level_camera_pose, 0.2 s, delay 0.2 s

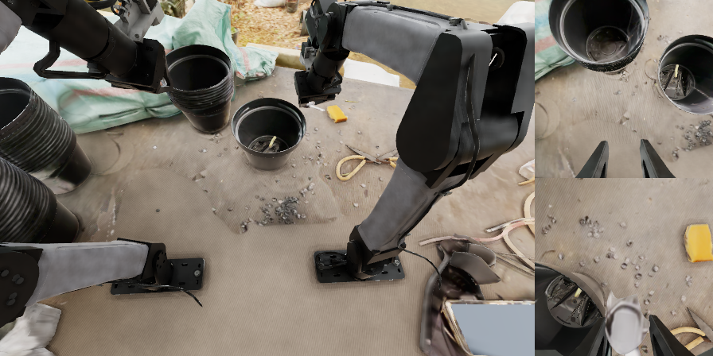R 118 399 492, -6 93 36, 98 -1 20, 41. L -193 254 358, 12 83 54, 98 0 -21, 30. Camera 555, 1 85 52, 100 -1 0
R529600373494593536598499520041 L452563339512583554598500479030

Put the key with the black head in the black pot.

R517588369491588546598501518000 L452563339512583554598500478030
